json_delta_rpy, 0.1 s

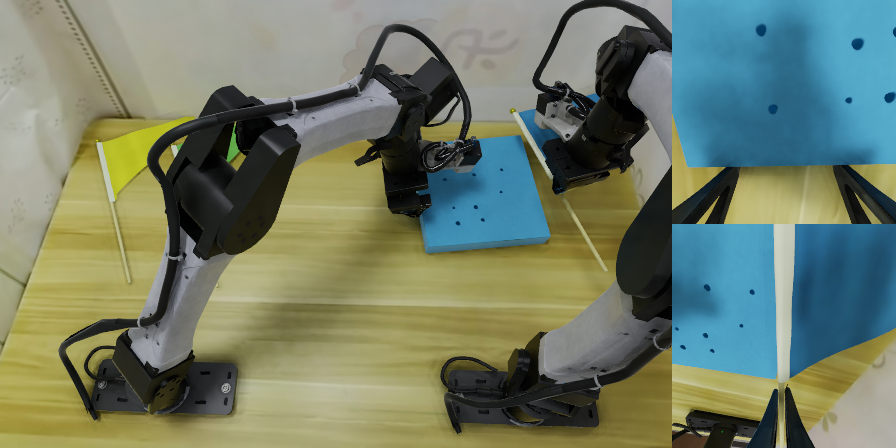R 294 -322 97, 0 0 -100, 31 -95 0, 5. L 328 -107 26, 2 -26 -96, -100 -9 0, 91. Camera -78 -5 715, 44 3 -90, 3 -100 -1

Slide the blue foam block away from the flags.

{"right": {"grip": 0.00}, "left": {"position": {"x": 2.8, "y": -13.9, "z": 0.1}, "rotation": {"roll": 0.2, "pitch": 0.0, "yaw": 0.3}, "grip": 1.00}}
